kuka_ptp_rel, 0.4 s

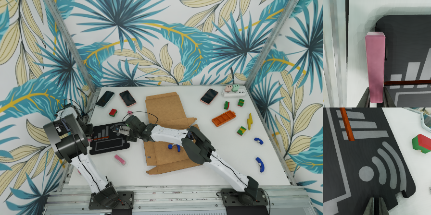R joints 59 153 126 -12 1 -31, 353 284 26, 39 66 -65, 91 -16 38, 6. L joints 31 115 81 -56 3 22, 319 492 36, 2 -3 -100, 17 -98 3, 17. Camera -128 65 859, 62 0 -78, -2 -100 -2

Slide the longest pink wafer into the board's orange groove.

R: PTP_REL {A1 0.00, A2 0.10, A3 0.12, A4 -0.23, A5 -0.28, A6 0.32}
R: GRIP(6.0)
L: PTP_REL {A1 -0.95, A2 -0.04, A3 -0.76, A4 -0.51, A5 1.70, A6 -0.38}
L: GRIP(12.1)
